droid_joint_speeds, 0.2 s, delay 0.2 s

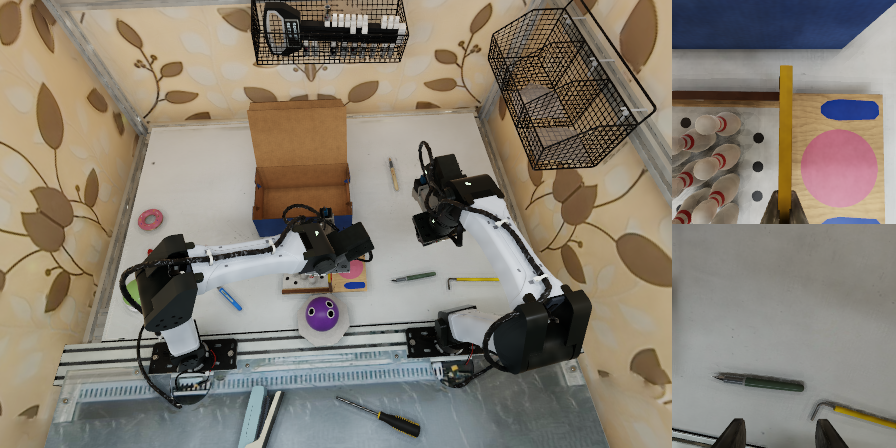R joints 10 70 61 -71 -1 -5, 221 -266 144, 17 5 -98, 25 -97 0, 40. L joints -68 104 78 -52 -21 -65, 197 -28 93, 40 -5 -91, -3 -100 5, 6. Camera -141 -33 889, 48 -2 -88, -6 -100 -1

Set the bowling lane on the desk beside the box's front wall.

[0.00, 0.00, 0.00, 0.00, 0.00, 0.00, 0.57, 0.03, 0.00, 0.02, -0.03, -0.21, 0.04, 1.00]
